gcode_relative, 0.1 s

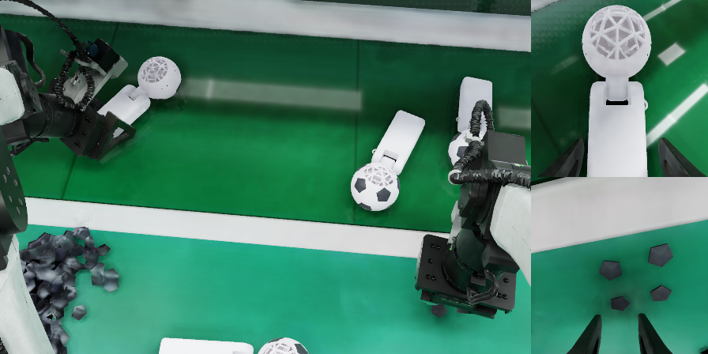R 239 -198 31, -2 1 -100, -18 -98 0, 33. L 475 270 18, 53 -44 -72, -61 -79 3, 67. Camera -20 -5 709, 52 5 -85, 10 -100 0

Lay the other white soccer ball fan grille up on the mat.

T1 G91 G1 X0.0 Y0.0 Z0.0 A0.0 B0.0 C0.0 S33.1
T2 G91 G1 X-0.4 Y0.3 Z-0.1 A0.0 B0.0 C0.0 S67.9
